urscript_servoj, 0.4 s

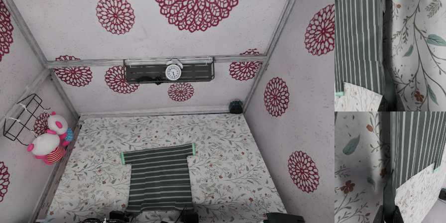R joints 87 75 37 -48 41 -4, 121 -115 65, 68 2 -73, 73 -2 68, 11. L joints -74 43 18 -28 -24 32, 122 120 67, 55 -42 -72, -79 0 -61, 11. Camera -61 -44 887, 69 -1 -72, -3 -100 -2
servoj([1.5186, 1.3144, 0.6410, -0.8299, 0.7238, -0.0617]) # right
rq_move(223) # right
servoj([-1.2904, 0.7566, 0.3185, -0.4937, -0.4195, 0.5506]) # left
rq_move(224) # left

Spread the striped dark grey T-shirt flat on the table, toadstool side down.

servoj([1.5256, 1.3552, 0.6377, -0.8484, 0.7218, -0.0462]) # right
rq_move(255) # right
servoj([-1.2914, 0.7447, 0.2896, -0.5013, -0.4283, 0.5516]) # left
rq_move(255) # left
